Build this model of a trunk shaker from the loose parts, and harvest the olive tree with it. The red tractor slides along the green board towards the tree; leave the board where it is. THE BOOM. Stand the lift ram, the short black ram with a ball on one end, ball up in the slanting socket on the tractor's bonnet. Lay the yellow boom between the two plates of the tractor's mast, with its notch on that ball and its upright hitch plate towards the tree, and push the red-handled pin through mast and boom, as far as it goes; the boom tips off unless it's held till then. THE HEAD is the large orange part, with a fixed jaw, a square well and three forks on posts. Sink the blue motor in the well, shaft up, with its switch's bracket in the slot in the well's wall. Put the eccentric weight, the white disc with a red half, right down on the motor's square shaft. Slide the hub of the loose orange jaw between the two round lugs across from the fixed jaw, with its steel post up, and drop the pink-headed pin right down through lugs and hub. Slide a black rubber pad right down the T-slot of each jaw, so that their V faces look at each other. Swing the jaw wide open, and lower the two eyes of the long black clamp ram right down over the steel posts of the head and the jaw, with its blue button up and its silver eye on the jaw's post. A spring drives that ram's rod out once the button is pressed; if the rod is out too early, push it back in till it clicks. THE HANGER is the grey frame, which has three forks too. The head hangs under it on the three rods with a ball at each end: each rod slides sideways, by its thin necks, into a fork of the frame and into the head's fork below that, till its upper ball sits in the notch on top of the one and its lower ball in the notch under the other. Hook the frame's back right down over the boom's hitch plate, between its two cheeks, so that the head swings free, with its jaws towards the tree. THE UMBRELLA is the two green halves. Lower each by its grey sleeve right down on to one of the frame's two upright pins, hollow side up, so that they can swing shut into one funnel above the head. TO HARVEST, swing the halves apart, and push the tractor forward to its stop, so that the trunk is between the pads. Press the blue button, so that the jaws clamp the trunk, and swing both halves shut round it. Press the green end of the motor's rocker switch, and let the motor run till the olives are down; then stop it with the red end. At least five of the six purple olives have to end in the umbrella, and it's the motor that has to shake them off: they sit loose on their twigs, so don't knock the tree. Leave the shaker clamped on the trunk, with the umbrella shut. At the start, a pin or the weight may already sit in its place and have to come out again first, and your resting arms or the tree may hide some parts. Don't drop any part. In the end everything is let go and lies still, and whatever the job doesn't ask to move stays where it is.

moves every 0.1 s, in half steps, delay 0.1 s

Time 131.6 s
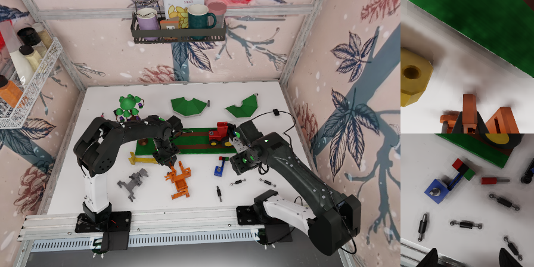C557 R539695342488597522589501546063 L468721351513597478582502557012

L502496502
L502496502
L502496504
L502496504502492498490
L500494504500484498490
L500492504500476498490
L500492506500472496490
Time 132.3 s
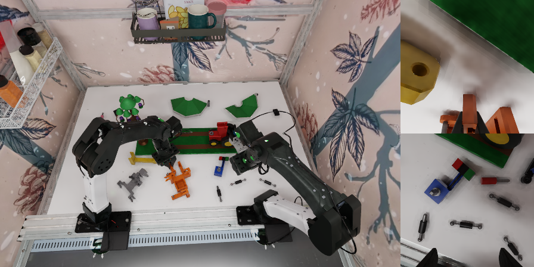C557 R539695342488597522589501546063 L468721350513597478579503561012

L502490506502470496490
L504490508502468494490
L508490508504476494490
L512492507504484494490
L516492503502490494490
